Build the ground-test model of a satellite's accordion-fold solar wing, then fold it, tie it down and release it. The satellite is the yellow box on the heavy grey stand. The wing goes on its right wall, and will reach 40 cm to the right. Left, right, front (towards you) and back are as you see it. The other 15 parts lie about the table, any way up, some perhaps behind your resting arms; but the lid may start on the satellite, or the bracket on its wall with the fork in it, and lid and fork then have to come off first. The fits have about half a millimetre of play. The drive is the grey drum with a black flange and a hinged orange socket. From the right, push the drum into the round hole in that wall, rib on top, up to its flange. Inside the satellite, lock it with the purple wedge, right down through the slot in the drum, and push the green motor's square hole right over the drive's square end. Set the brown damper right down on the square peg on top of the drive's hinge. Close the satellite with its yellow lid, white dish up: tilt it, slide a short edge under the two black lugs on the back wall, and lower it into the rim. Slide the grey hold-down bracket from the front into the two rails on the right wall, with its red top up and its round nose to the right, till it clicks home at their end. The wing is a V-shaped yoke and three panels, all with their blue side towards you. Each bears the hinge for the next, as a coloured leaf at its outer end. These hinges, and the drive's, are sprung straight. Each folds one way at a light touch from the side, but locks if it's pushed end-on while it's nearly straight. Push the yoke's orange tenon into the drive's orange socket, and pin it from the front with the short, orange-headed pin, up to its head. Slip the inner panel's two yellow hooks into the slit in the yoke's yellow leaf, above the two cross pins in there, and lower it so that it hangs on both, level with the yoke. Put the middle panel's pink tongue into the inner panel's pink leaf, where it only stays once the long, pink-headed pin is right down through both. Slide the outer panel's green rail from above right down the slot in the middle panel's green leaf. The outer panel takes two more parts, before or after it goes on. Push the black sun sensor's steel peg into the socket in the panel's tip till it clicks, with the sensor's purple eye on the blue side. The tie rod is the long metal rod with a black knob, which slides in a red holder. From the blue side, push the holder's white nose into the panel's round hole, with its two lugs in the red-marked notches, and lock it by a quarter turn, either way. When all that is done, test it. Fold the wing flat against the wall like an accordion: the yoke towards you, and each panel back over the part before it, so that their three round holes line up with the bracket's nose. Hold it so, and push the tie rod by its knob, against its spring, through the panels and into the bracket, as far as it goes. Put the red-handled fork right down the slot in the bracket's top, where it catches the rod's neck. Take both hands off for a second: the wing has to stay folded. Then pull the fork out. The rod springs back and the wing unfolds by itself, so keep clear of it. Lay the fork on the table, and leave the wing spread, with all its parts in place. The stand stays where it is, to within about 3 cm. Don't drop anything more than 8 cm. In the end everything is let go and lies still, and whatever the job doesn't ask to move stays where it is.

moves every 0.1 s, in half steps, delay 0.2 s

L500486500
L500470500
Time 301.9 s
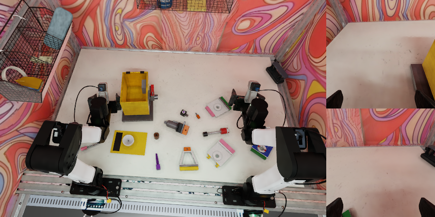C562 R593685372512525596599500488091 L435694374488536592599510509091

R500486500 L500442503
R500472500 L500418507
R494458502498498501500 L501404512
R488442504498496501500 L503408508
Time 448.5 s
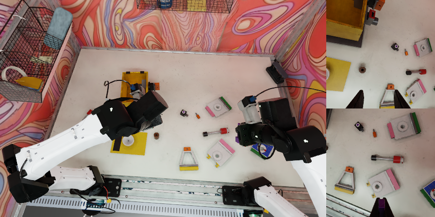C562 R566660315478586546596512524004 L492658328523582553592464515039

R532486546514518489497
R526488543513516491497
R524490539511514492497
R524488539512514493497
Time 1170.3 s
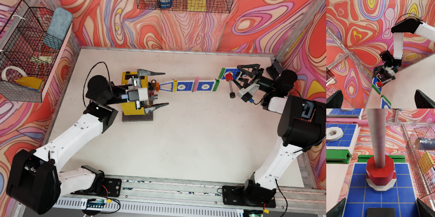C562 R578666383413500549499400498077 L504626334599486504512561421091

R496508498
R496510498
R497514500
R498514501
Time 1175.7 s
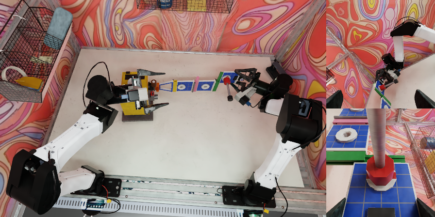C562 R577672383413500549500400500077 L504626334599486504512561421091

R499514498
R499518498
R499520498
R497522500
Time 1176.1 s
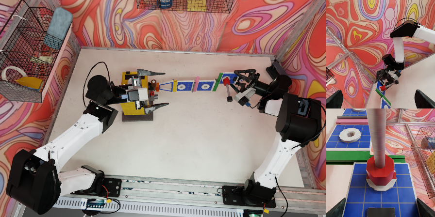C562 R577674383413500549500400500077 L504626334599486504512561421091

R497522500
R497526500
R499526498
R499528498
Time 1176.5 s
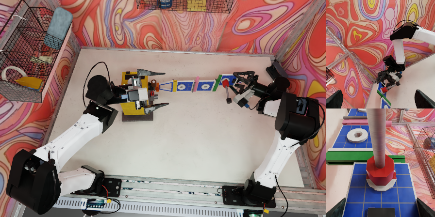C562 R577678383413500549500400500077 L504626334599486504512561421091

R499530498
R497530500
R497528500
R499520498
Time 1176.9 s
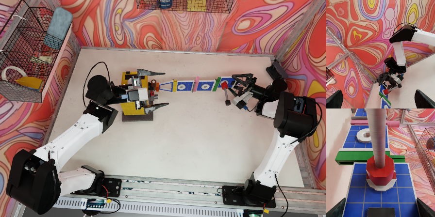C562 R577682383412500548500400500077 L504626334599486504512561421091

R499518498
R497518500
R497520500
R497516500
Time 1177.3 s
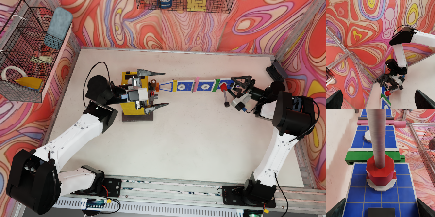C562 R577685383412500548500400500077 L504626334599486504512561421091

R497514500
R498514501
R498512501
R498510501
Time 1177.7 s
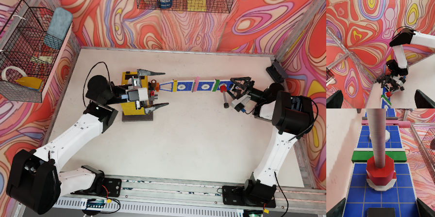C562 R577687383413500548500400500077 L504626334599486504512561421091

R498506501
R498506501
R498506501
R498506501
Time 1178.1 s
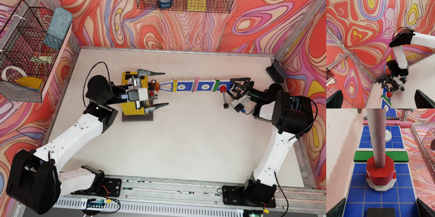C562 R577688383413500548500400499077 L504626334599486504512561421091

R498506501
R498506501
R497506500
R499506498
R499504498
R497504500
R499504498
R500502500498500501515
R500500500500500500515
R500500500500500500514
R503496500
R506496501
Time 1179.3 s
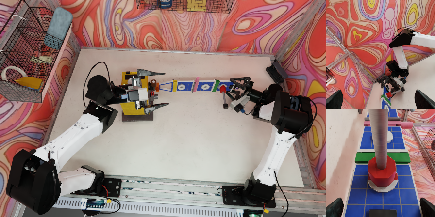C562 R576689383412500548500400500091 L504626334599486504512561421091

R506496501
R506496501
R506494501
R506496501
R506496501
R506496501
R506496501
R506496501
R506496501
R503496500
R503496500
R500496500
R501496502
R501496502
R503496500
R513496498
R525494494502502499500
R530494490
R535494487
R531494485
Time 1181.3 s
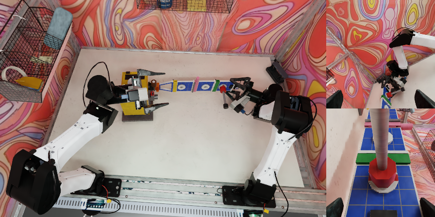C562 R577689383412500548500400500091 L504626334599486504512561421091

R527496483
R519496486
R518498487
R515500487
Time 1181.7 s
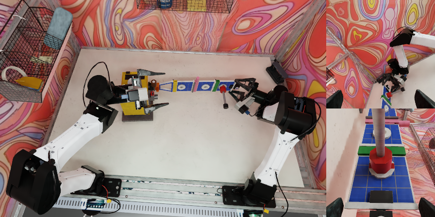C562 R582688381412500548499400499091 L504626334599486504512561421091

R518502487
R519504486
R521506485
R517508485
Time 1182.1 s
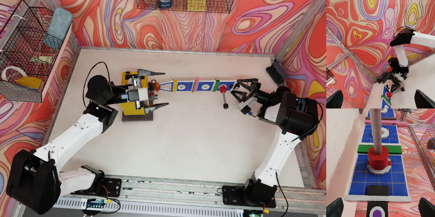C562 R584687380412500548499400498091 L504626334599486504512561421091

R510508490
R507506492
R504506495
R504506495
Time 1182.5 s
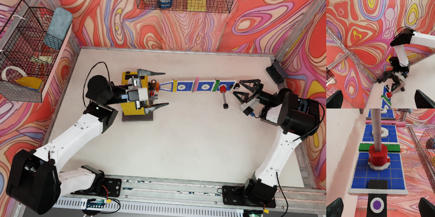C562 R586687379412500548499400497091 L504626334599486504512561421091

R505506496
R505508496
R505508496
R505508496
R505508496
R505506496
R505506496
R503504498
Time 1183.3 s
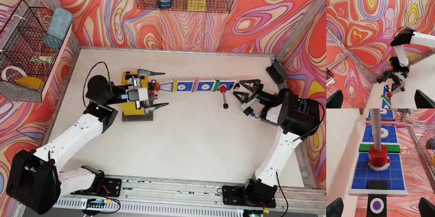C562 R586687379412500548499400498091 L504626334599486504512561421091

R503504498
R502504499
R502504499
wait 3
R506500501497504502460
R507500502494508502460
R511500504491512502466
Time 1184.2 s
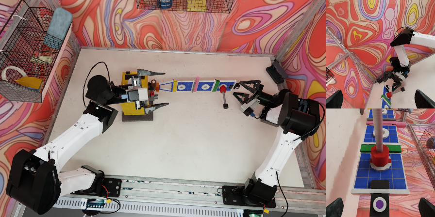C562 R586688378412500548499400499082 L504626334599486504512561421091

R513496508490514500486
R517480513493516498493
R521480515492518496500
R521486512490518497500
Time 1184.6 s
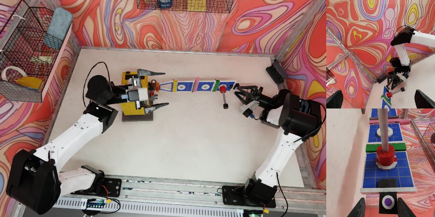C562 R587691378414502551502400506039 L504626334599486504512561421091

R517488510489518498500
R516486508489516498500
R515482507490516497500
R516480505490516497500
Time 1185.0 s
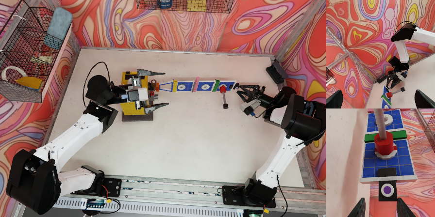C562 R590691379419505558503401513038 L504626334599486504512561421091

R519482506490516497500
R516480508490516497500
R513478511490516497500
R508478511492514496500
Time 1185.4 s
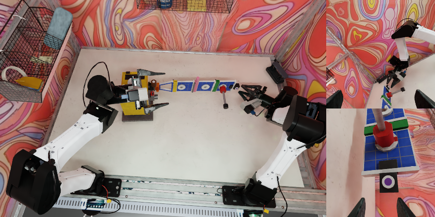C562 R592692380424510564505402520038 L504626334599486504512561421091

R504476512492514496500
R504476512494512495500
R503476510495510496500
R500474507499506496500
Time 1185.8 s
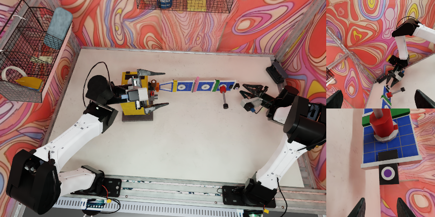C562 R594692382429514569507404527038 L504626334599486504512561421091

R496474505
R495470504
R495468504506500495500
R494466502506498495500
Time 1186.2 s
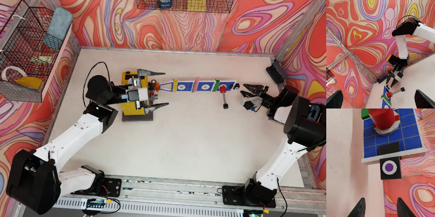C562 R596693382432517571508405531038 L504626334599486504512561421091

R494466502506498495500
R494466502506498495500
R494466502509498496500
R492464503509498496500
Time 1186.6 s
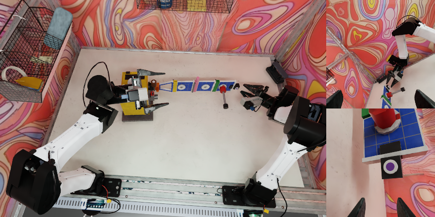C562 R596693382432518571509406532038 L504626334599486504512561421091

R492464503511498494500
R492464503509498496500
R494464502509498496500
R494464502509498496500
R494464502509498496500
R492464503509498496500
R492464503509498496500
R494464502509498496500
R494464502509496496500
R494464502509496496500
R492464503509496496500
R491464502509496496500
R491464502509496496500
R492464503509496496500
R492464503509496496500
R492464503509496496500
R492464503509496496500
R492464503509496496500
R494468502509498496500
R494476502506498495500
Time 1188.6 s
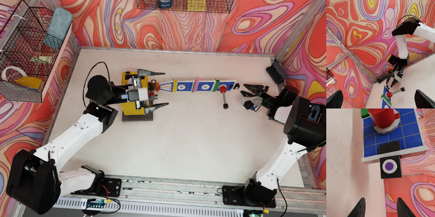C562 R596693382432518571508406532038 L504626334599486504512561421091

R494488502
R494496502
R494498502
R496498501
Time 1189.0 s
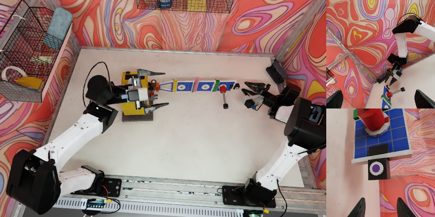C562 R596689382432517572507405529038 L504626334599486504512561421091

R497496502
R498496501
R498496501
R498496501
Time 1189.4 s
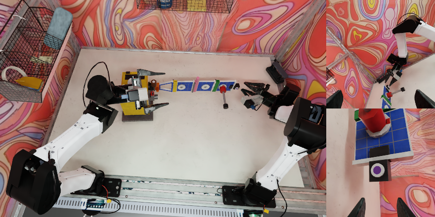C562 R595689382432517571507405529038 L504626334599486504512561421091

R498496501
R498496501
R498496501
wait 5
R496500501501500502462
R493498500501498502462
R490498500501500502484
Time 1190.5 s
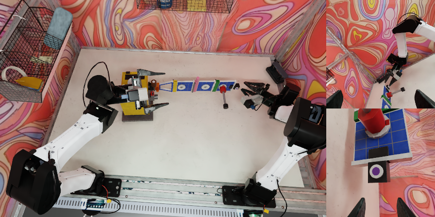C562 R595689382432517571506404529028 L504626334599486504512561421091

R487500499
R489500498
R490502497
R492504496
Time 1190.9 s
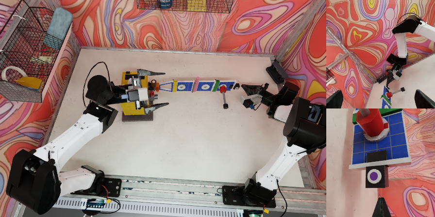C562 R593688383431517571505404528000 L504626334599486504512561421091

R492506496
R494506495
R495506496
R488504494497498502500
